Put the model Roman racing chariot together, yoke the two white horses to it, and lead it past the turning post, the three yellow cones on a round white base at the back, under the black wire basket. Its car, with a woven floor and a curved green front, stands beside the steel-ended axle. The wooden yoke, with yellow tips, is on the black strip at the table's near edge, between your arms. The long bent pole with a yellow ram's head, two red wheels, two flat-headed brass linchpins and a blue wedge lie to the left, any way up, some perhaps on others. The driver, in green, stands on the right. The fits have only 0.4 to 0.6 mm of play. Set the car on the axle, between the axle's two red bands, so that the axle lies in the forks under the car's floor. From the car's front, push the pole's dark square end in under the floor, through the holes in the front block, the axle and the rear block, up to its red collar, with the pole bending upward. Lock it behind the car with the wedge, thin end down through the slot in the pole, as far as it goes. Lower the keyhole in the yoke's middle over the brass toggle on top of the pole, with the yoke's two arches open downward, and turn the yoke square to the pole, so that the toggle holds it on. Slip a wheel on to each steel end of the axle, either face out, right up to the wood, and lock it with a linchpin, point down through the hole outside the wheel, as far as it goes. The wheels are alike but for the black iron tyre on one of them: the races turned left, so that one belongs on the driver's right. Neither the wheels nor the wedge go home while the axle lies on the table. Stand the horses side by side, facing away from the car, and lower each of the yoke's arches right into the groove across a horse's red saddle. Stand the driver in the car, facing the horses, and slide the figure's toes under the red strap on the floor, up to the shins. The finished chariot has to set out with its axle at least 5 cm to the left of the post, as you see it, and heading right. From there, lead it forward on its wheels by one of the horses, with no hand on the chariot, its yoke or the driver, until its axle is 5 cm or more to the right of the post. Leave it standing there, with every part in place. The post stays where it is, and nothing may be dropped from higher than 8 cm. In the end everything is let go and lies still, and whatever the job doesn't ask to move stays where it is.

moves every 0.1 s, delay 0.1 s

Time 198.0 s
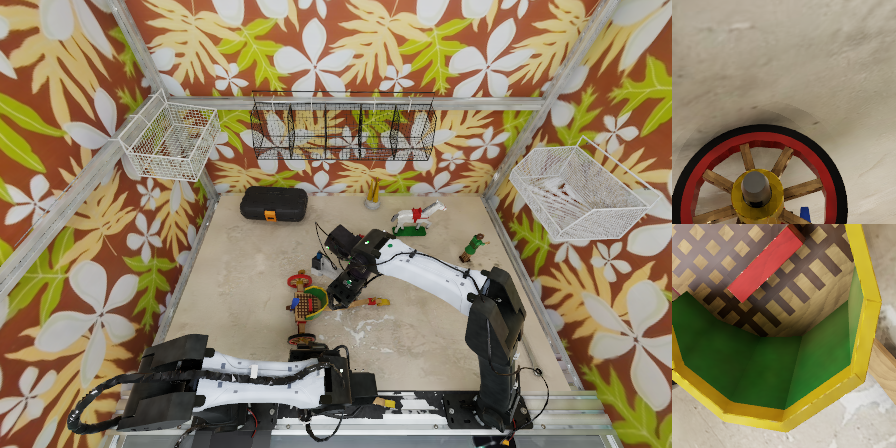C551 R501678321461590482550537578032 L481681297473571565405469495019

R479471476517450540500 L499504504
R479470476518451541500 L499504504
R481470475519453542500 L499503504
R481469476520454543500 L500502503
R483470476520457543500 L500501502
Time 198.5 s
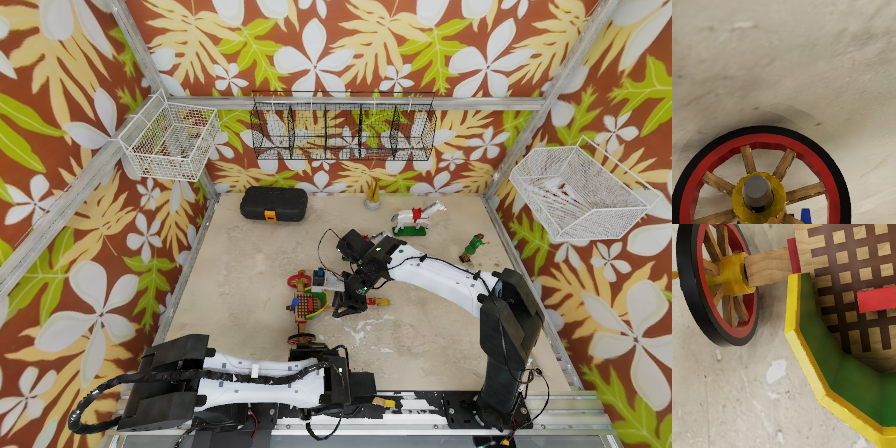C551 R501678316446580473495529596032 L481681298474570566405470494019

R485470477520459542500
R487472479513470533500
R488474482507480525500
R488474484503486520500
R489474485501489517500
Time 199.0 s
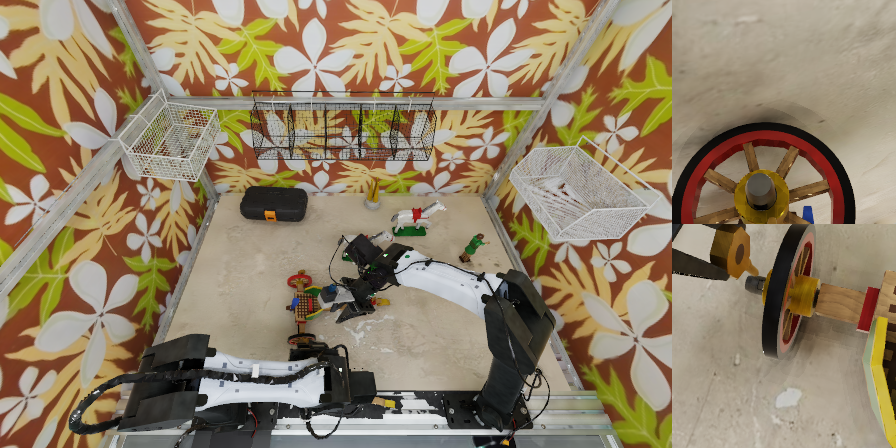C551 R501679313438571467461508592032 L481681298474570567405470494019

R488473487500491516500
R488473487499492515500
R488474487499492515500
R489474487499492514500
R490476487498493513500
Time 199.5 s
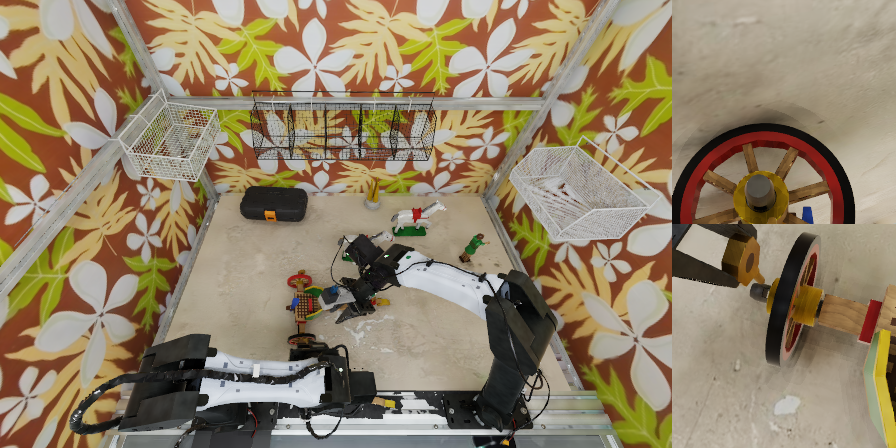C551 R501677312436569467458504591032 L481681298474570567405470494019

R492482488497494510500
R494489491497496507500
R496494493497497504500
R497497495497498502500
R498499496
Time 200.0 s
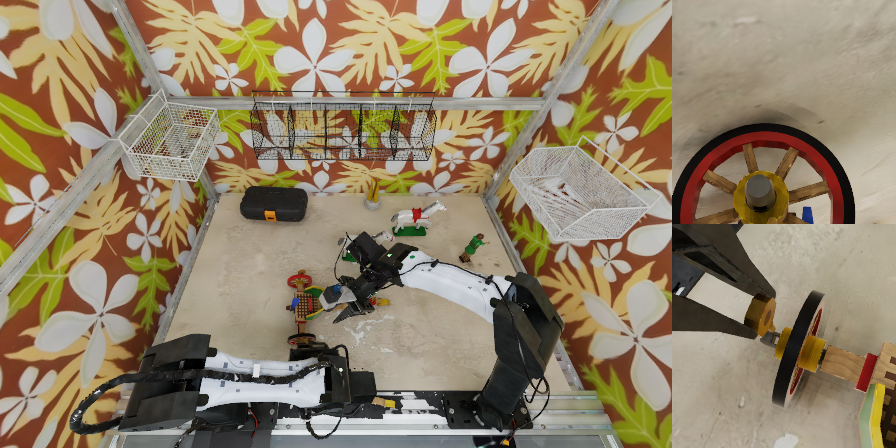C551 R499672311431563464454500589032 L481681298474570567405470494019

R499501498
R500502499
R500502499
R500502499
R500502500
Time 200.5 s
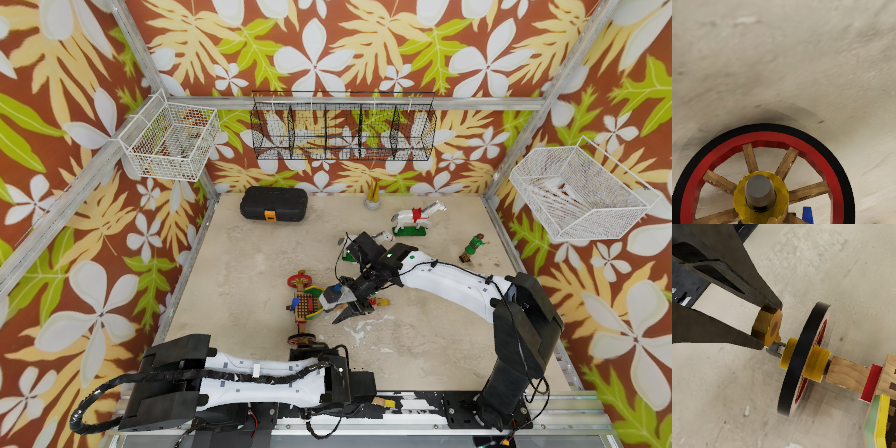C551 R498672310430561463453500588032 L481681298474570567405470494019

R500502501
R500502501
R500502502
R500502502
R500502502
R500502502 L502500502501498500490
R500502501 L504501503502497499490
R500502501 L506500504502496499490
R500502501 L506499503502497497490
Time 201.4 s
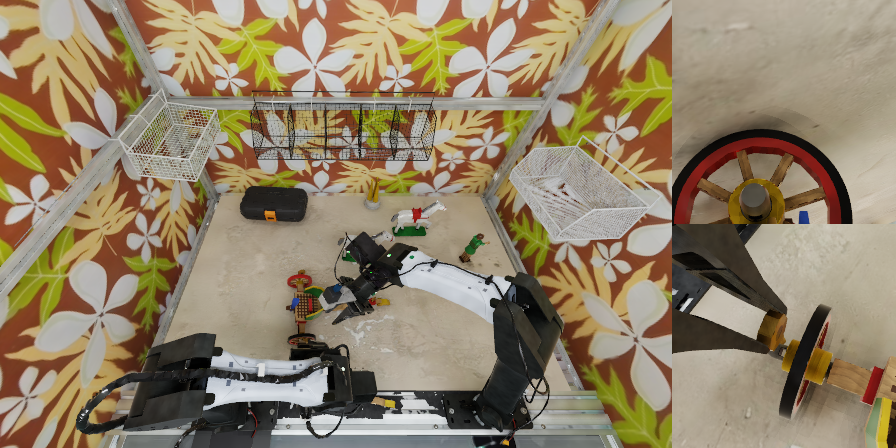C551 R498671310430561462453501588032 L481683299471569566406467493019

R500502501 L506498502502498496490
L506497501502499496490
L506497501502499496490
L506497502502499496490
L506497502502499496490
L506497501502499496490
L506497501501499496490
L506498501501500497490
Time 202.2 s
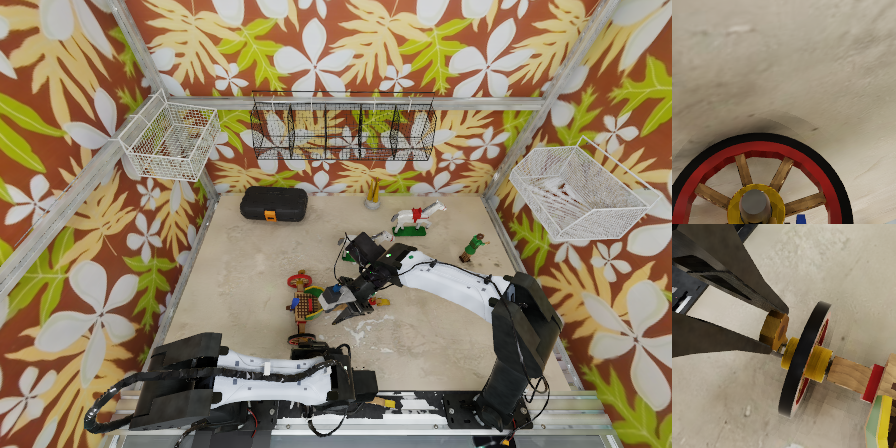C551 R498672310431562462453501588032 L481683299470569566406467491019

L505498501
L503499501
hold
hold
hold
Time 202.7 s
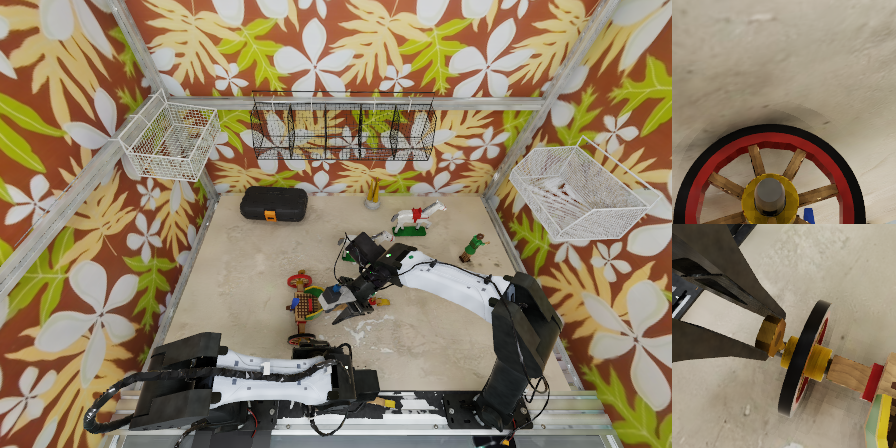C551 R498672310431562462453501588032 L482682299471569567405469491019

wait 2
L501500499
L502500498
L502500498
hold
L499505499500500500490
L499508499
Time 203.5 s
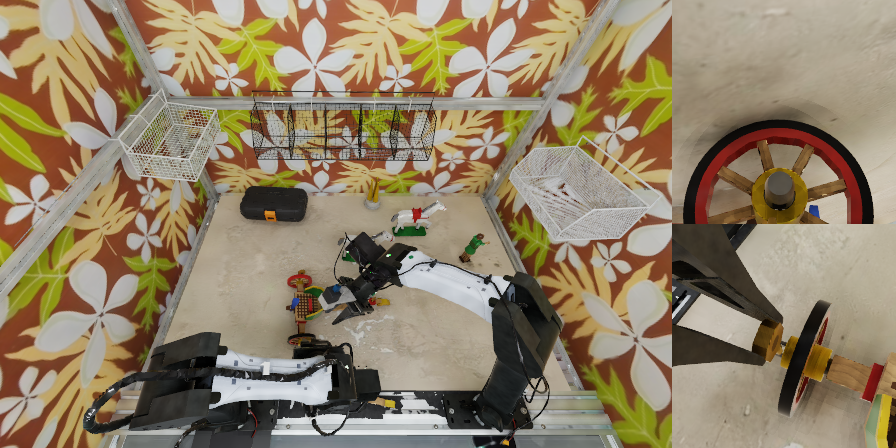C551 R498672310431562462453501588032 L483682299472569567405470491019

L499510499
L495511499
L492511498
L492509498
L494506499
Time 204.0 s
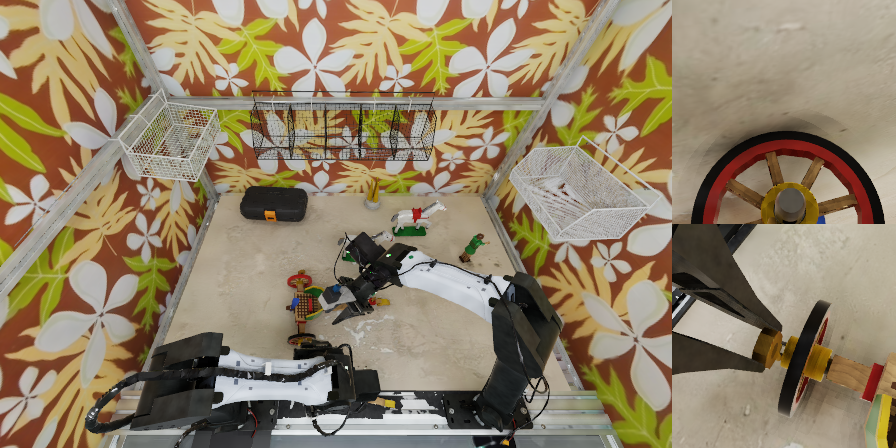C551 R498672310431562462453501588032 L483684299473569567405472491019

L495505499
L494505499
L494505499
L494504499
L496503499
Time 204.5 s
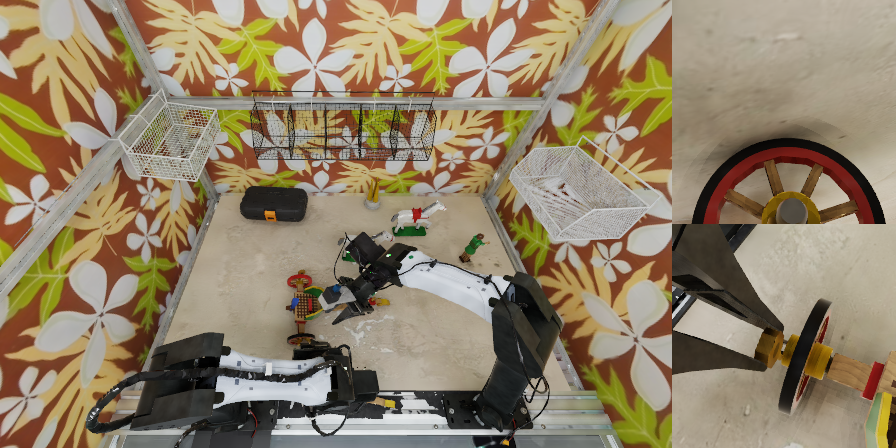C551 R498672310431562462453501588032 L483685299473569567405471491019

L497501499
L498501499
hold
hold
hold
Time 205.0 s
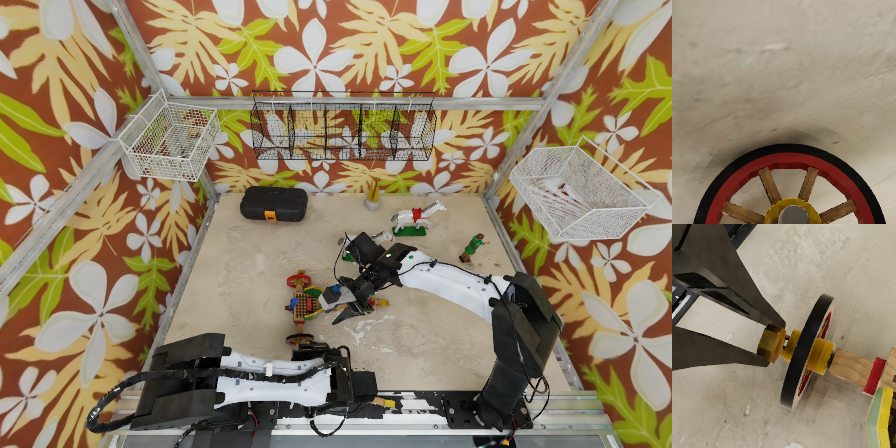C551 R498672310431562462453501588032 L482685299472569567405471491019

hold
L500495500500500502490
L500489500
L501486500
L503483501500501501490
L501486500
L499489500499502499490
L499491500
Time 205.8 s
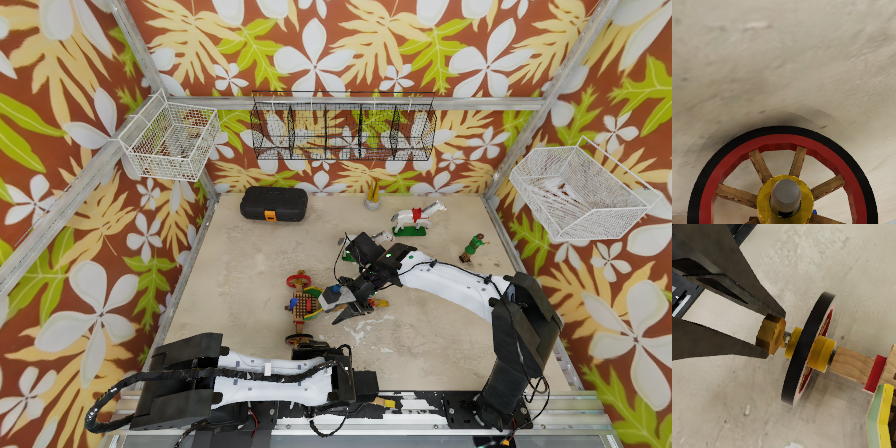C551 R498672310431562462453501588032 L482683299471569567405469491019

L500493500
L499496500
L499497500
L499497500
L499497500
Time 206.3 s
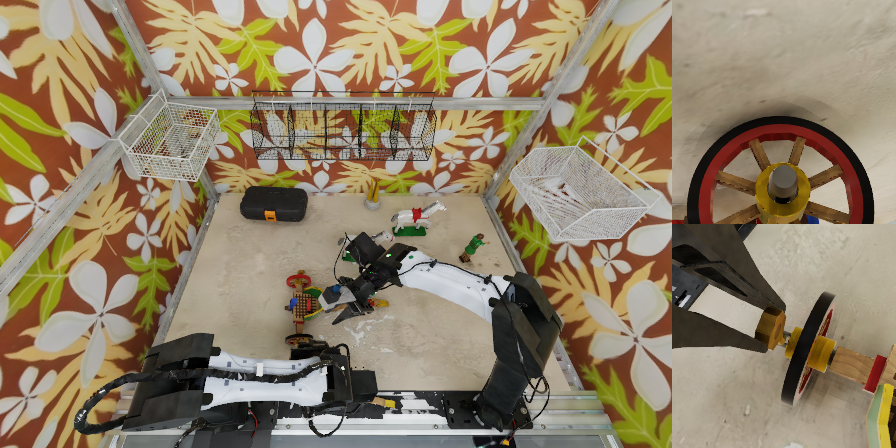C551 R498672310431562462453501588032 L482681299473569567405471491019

L500497500
L500498500
hold
hold
hold
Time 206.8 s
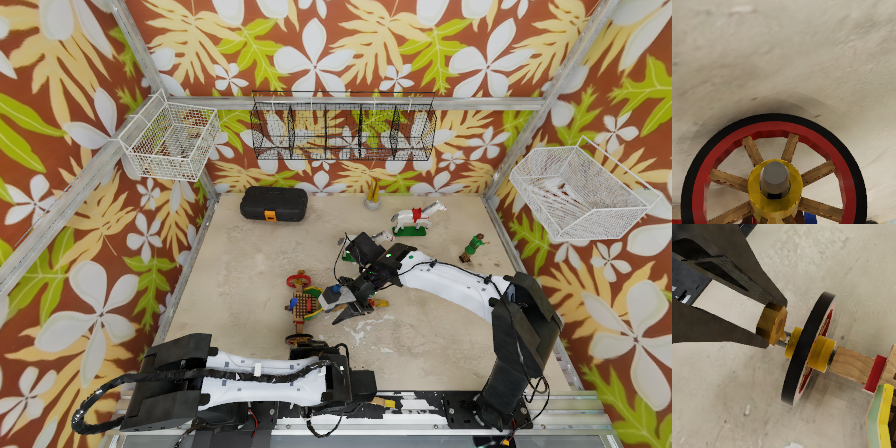C551 R498672310431562462453501588032 L481681299473569567405469493019

hold
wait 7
L499502500
L498504499499501499490
L498505499
L497506499
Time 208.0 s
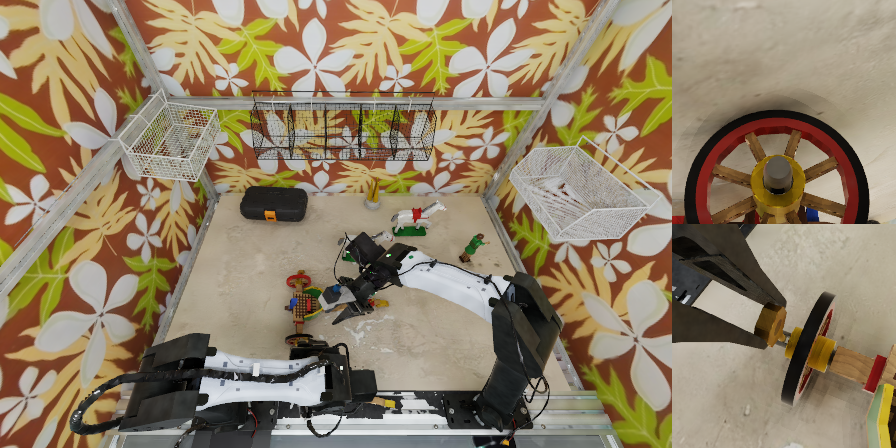C551 R498672310431562462453501588032 L482680299474569567405470493019

L496507499
L496507499
L497506499
L498506499
L498506499
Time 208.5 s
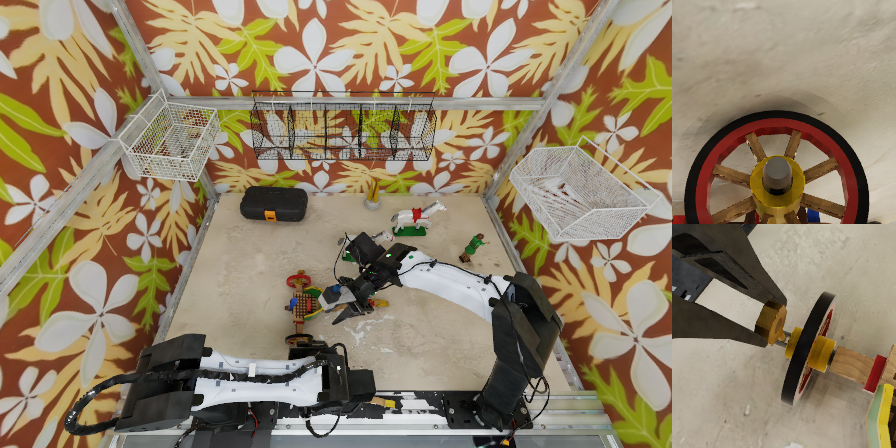C551 R498672310431562462453501588032 L481681299474570567405471494019

L498505499
L499503500
hold
hold
hold
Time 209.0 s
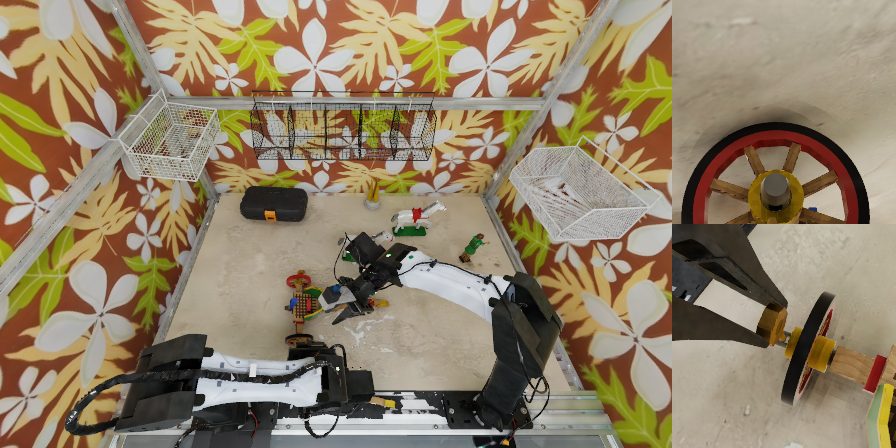C551 R498672310431562462453501588032 L481682299474570567405470494019

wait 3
L498500501
hold
hold
L500502501
L500505501501499499490
L500504501
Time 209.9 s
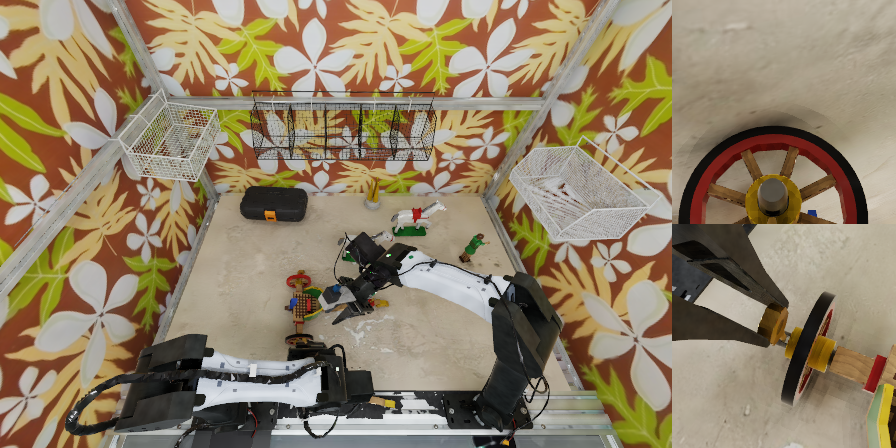C551 R498672310431562462453501588032 L480683299474570567405470495019

L500505501
L500507501
L498508501
L497507500
L499505500
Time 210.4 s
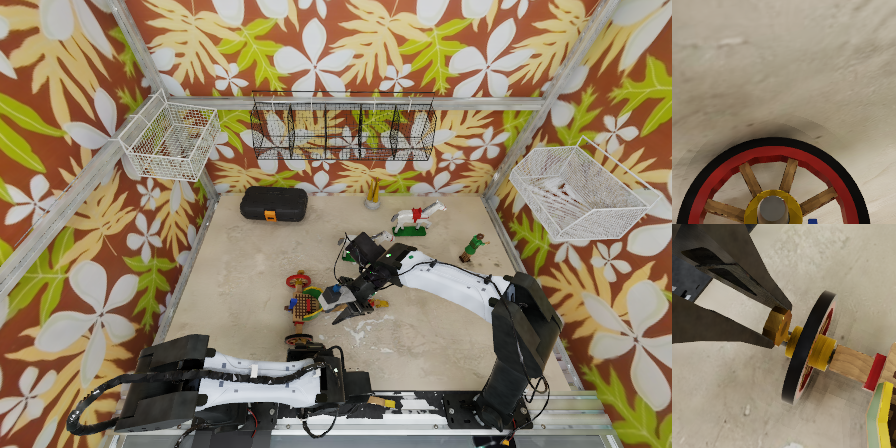C551 R498672310431562462453501588032 L480684299474570567405470495019

L500503500
hold
hold
L500504500
L501507500
L501510500500499498490
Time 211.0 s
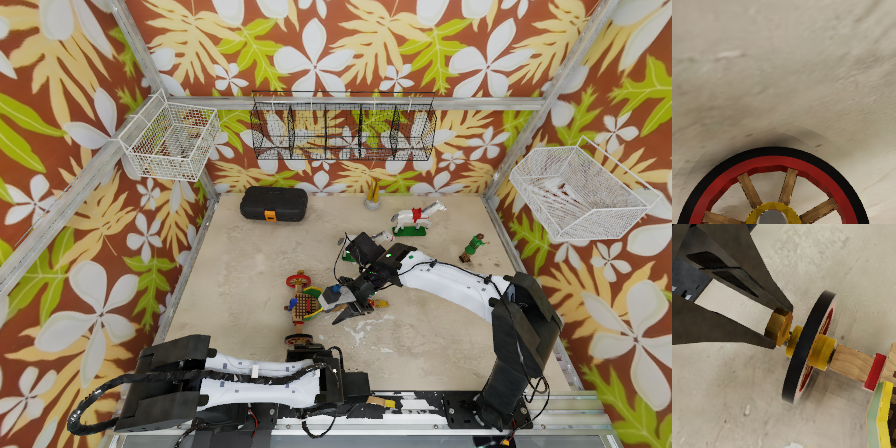C551 R498672310431562462453501588032 L479685299475570567405470495019

L501509500
L499509500
L498508500500499500490
L497508500
L498505500
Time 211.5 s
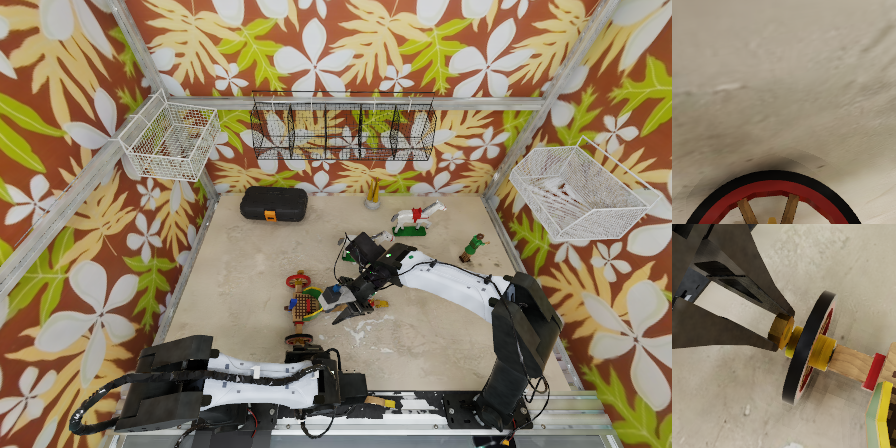C551 R498672310431562462453501588032 L478688299475570567405471495019

L499504500
L499504500
L499504500
L499504500
L499504500
L500504500
L500504500
L500504499
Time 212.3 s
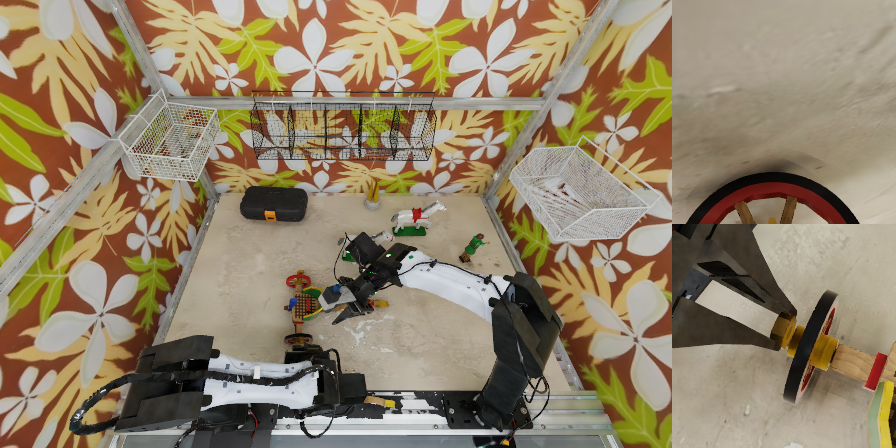C551 R498672310431562462453501588032 L478688299475569568405470495019

L500503499
L500503499
L500504499
L500503499
R510499511499509494500 L500503499500499500514
R520498521497517488500 L500503499500499500514
R533493536496528484500 L497492490499497502512
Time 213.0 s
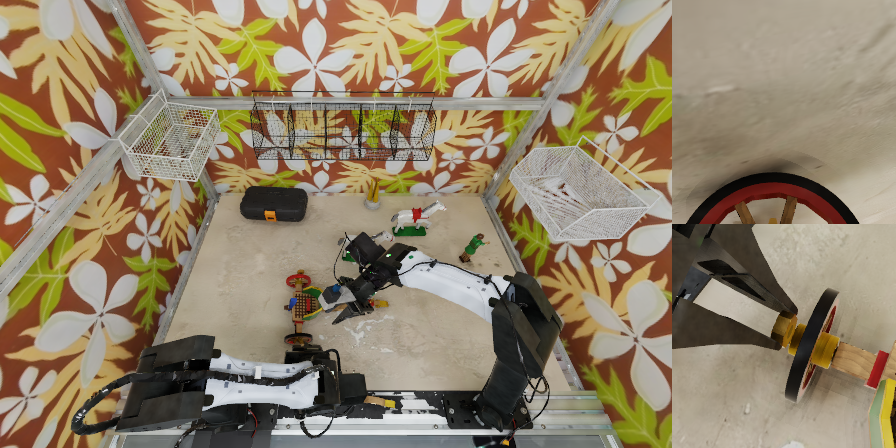C551 R499673311431563463455503589032 L478689299474569568405470495026

R544484549497537482500 L495477481500496503500
R549476556499542482500 L495466474499494500500
R550475557500543483500 L494463471498492498500
R550479556500544485494 L474470476494481491500
R551483556499544486494 L457477480490472483500
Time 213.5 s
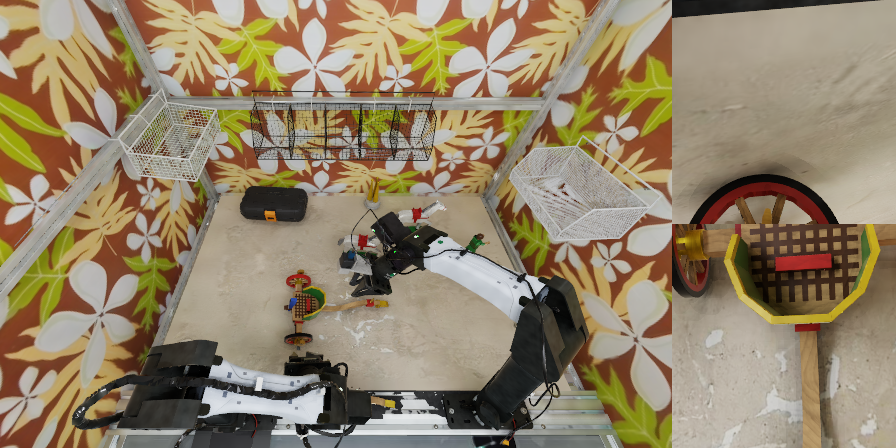C551 R515668329435576490499512599031 L478684291473572564404473490032

R551485556499545487495 L450481486490465479500
R551484558500545489500 L449486490491462481500
R552485558502546491500 L459490494493461485500
R553487559502546492500 L466492497494461488500
R553489560503547493500 L472492499495461488500
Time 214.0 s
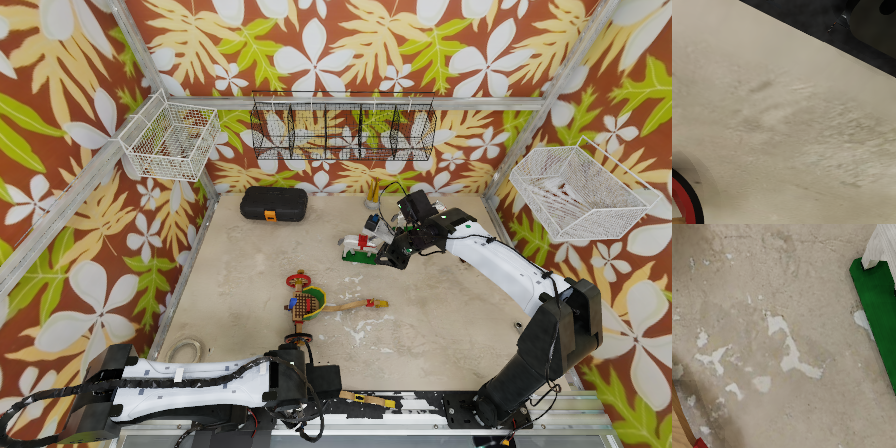C551 R534664350451585520552510585025 L463679288471587541414496449032

R552490563504547494500 L475492500495462487500
R554497564505547495494 L478491502497462486500
R555500565506547497494 L482490503499462485500
R555501565508547498494 L486490505501461486500
R554498566510547499500 L489489507502461486500
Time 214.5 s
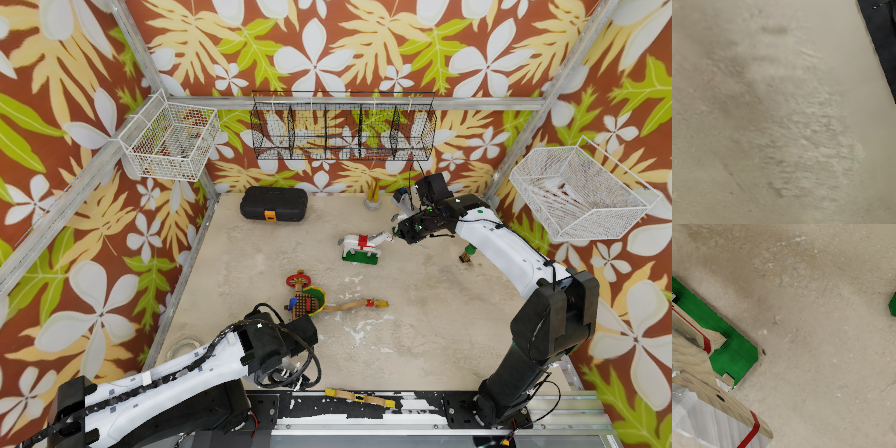C551 R554663370475587542589504545019 L453679291469593520455504411032

R549499561511542500500 L491488510503461485500
R546500556512538500500 L492487511504461484500
R533501541509526500500 L494487515506461483500
R521499530507516499500 L495487517507462483500
R511495520506508499500 L495487522509462483500
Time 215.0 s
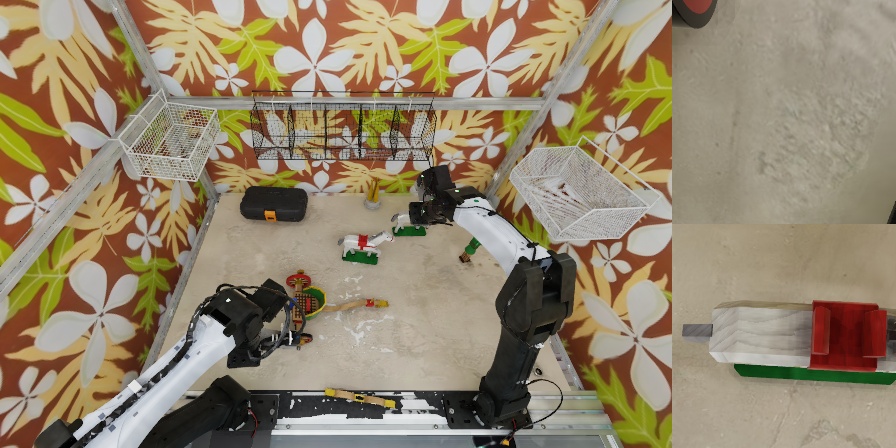C551 R569666387497585553600501505017 L446678294477597504513507401032

R507493514506505499500 L495486525511461484500
R507493511506504499500 L495486529513461483500
R507494511505504499500 L495485533514461483500
R507494511505504499500 L494484540516461482500
R507495510505504499500 L494482548518462481500
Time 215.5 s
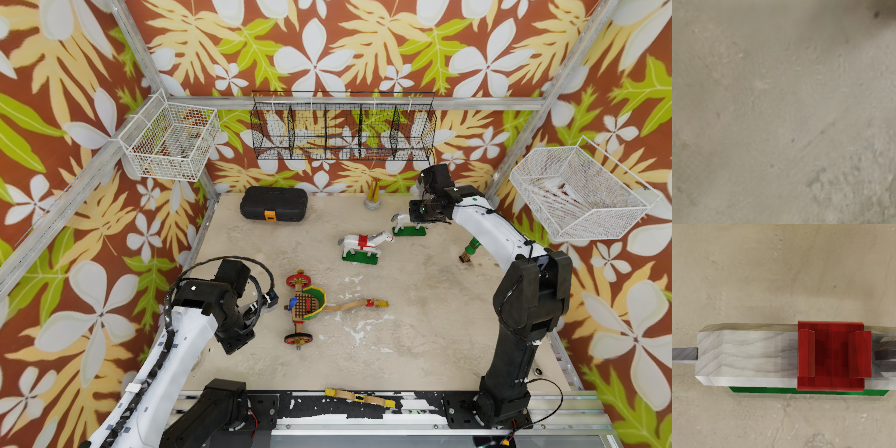C551 R570666389498584554600501502017 L441676302493600504565508424032

R507495509505504499500 L493481554519465481500
R505496507504503500500 L492479558520468482500
R503499504 L494481545516478488500
L495484531512487493500
R500502499 L498485519508494497500
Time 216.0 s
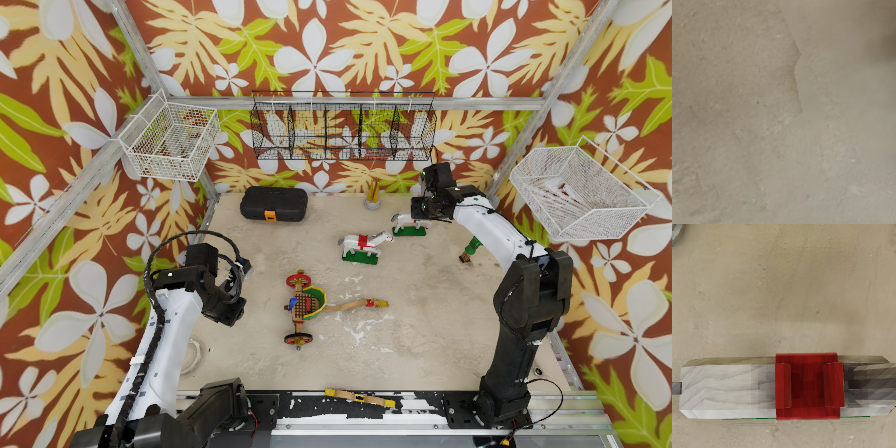C551 R571665392501581558600500499017 L437674316508598517592500460032

R500503498 L499486514507497499500
R500503497 L500486512506499500500
R499503497 L500486510506500500500
R499502498 L500486510506500500500
R499501498 L500486510506501500500
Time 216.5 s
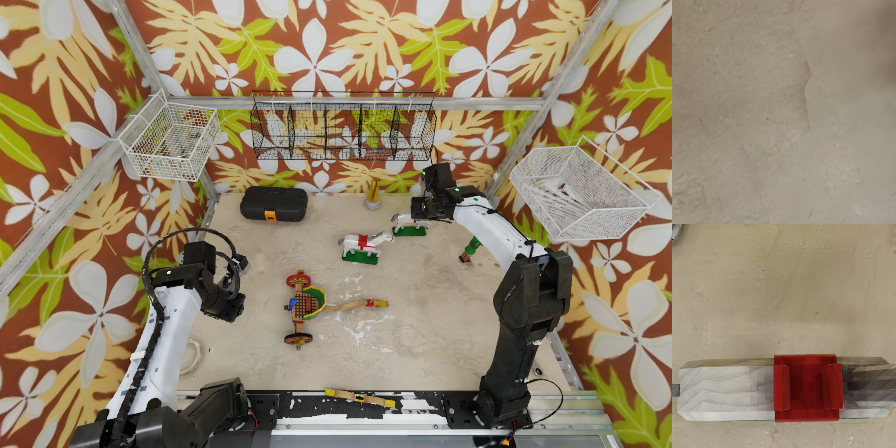C551 R572665392501581558600500498017 L437674318509598519593498464032

L500489508505501500500
L500493504504501500500
L500497502
L500498501
hold
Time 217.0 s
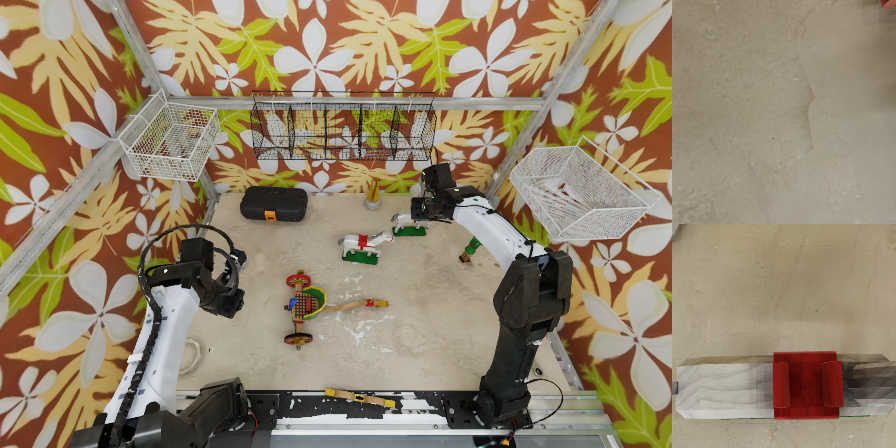C551 R572665392501582558600500498017 L437671320510597523593499464032

hold
hold
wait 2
R500500508499499500500
R500501516498499500500
R499503522499499500500
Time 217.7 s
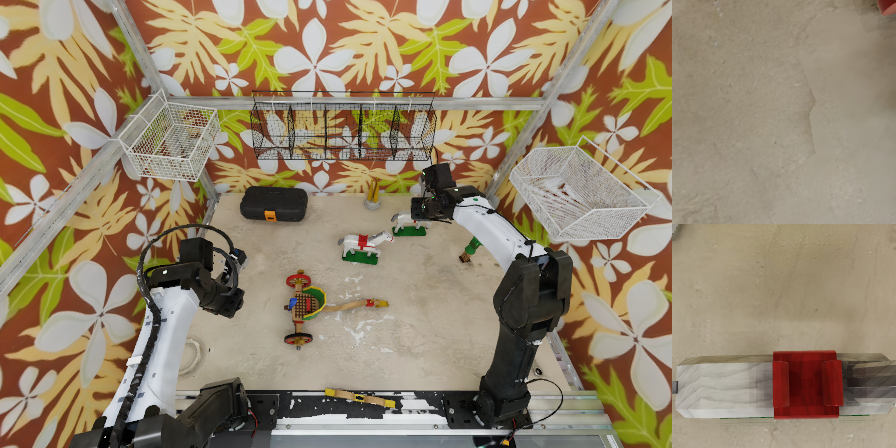C551 R571665392501582558600500498017 L437671321509596525593500464032

R500508523500499500500
R501514516
R500514514501499500500
R500513512
R499512513503498500500
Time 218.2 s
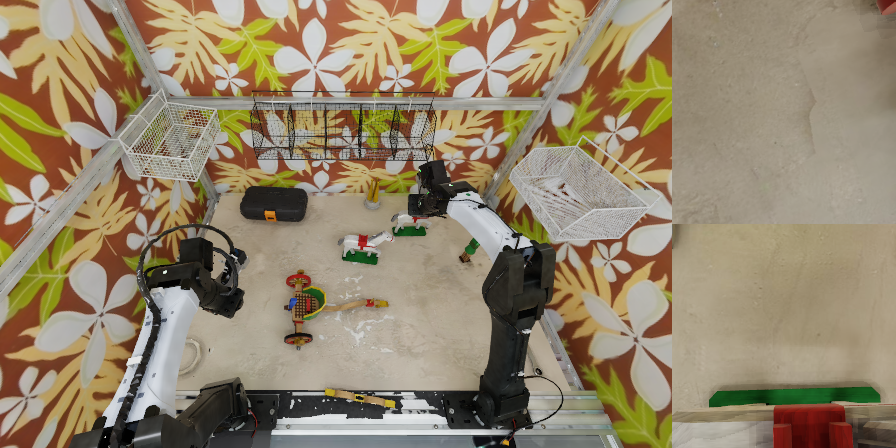C551 R571668398501582557600500498017 L437671321509596525593500463032

R500516510501499500500
R501518507499499500500
R501516505
R501512505
R501509505
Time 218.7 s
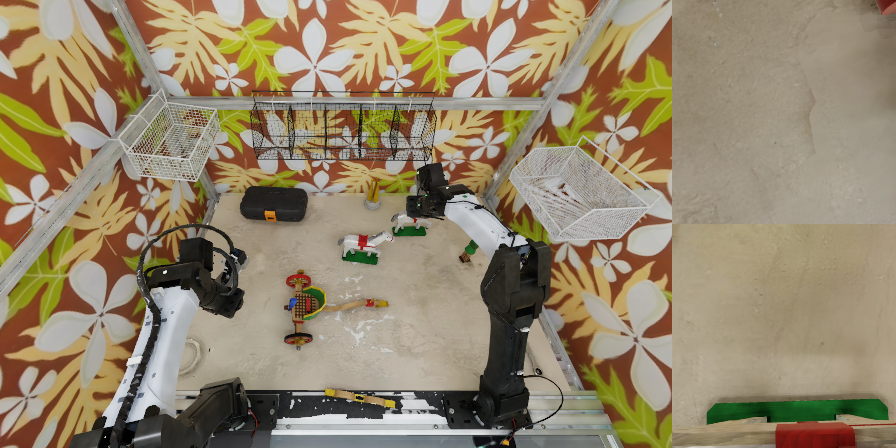C551 R571672400501582557600500498017 L437671321509596525593500463032

R501507505
R501507505
R501508505
R501507504500498500483
R500503503500498499483
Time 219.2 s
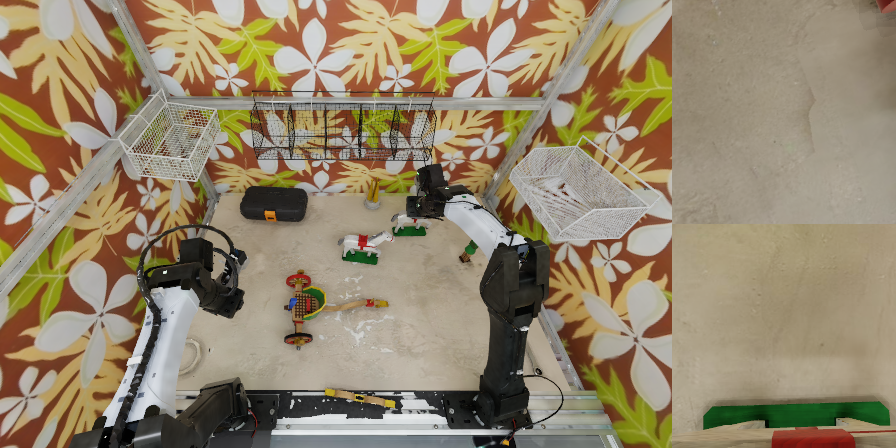C551 R572673400501582557600500498012 L437671320509597524593500463032

R499499501501499499495
R499499501500500500495
R500499501500500500495
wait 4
R500490496499500500495
R501480492498500499495
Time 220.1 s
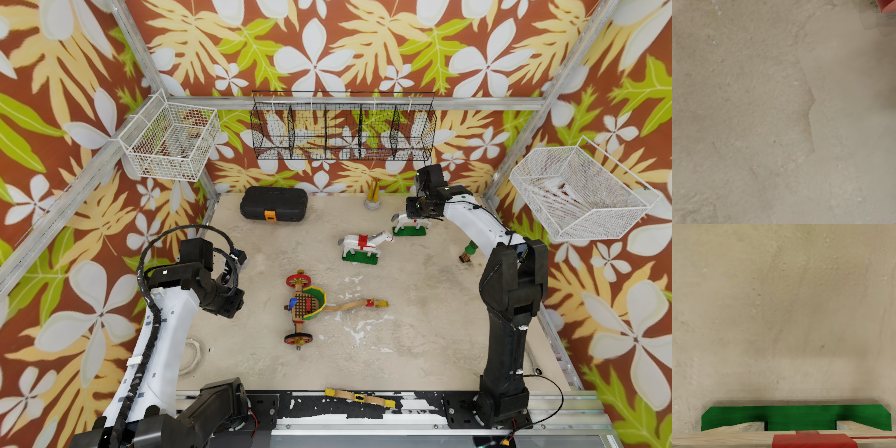C551 R572674401501582557600500499006 L437671320509597524593500463032

R499473481500501500495
R497466472504501501495
R497469456507501501495
R497471442507502501495
R494473437507502501495
